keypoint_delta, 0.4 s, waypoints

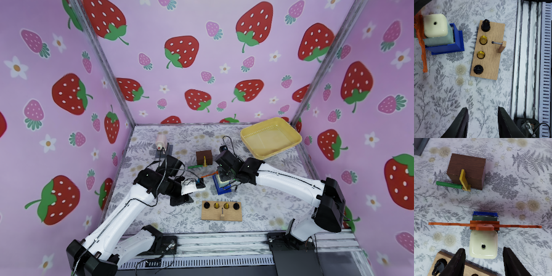R 87 732 410, -20 81 55, 95 1 32, 43. L -70 711 273, 52 85 6, 12 0 -99, 33. Camera 911, 0 77 64, 100 0 0

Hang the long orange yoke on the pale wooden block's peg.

R497500506500497508509495508 L500500500500500505501500496
